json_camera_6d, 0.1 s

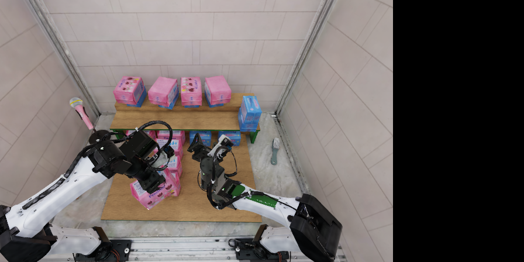R 39 39 734, -2 -76 65, -76 -41 -50, 92. L -136 172 665, 36 46 81, -60 -55 58, 67. Camera 860, -1 -64 -77
{"right": {"position": [0.039, 0.039, 0.734], "rotation": [-0.646, 0.510, 0.568, -0.763, -0.411, -0.498], "gripper": 0.092}, "left": {"position": [-0.136, 0.172, 0.665], "rotation": [-0.715, 0.695, -0.079, -0.600, -0.550, 0.581], "gripper": 0.067}}

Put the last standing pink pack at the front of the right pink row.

{"right": {"position": [0.030, 0.009, 0.756], "rotation": [-0.767, 0.428, 0.479, -0.642, -0.500, -0.581], "gripper": 0.093}, "left": {"position": [-0.132, 0.206, 0.658], "rotation": [-0.827, 0.562, -0.020, -0.444, -0.630, 0.637], "gripper": 0.026}}
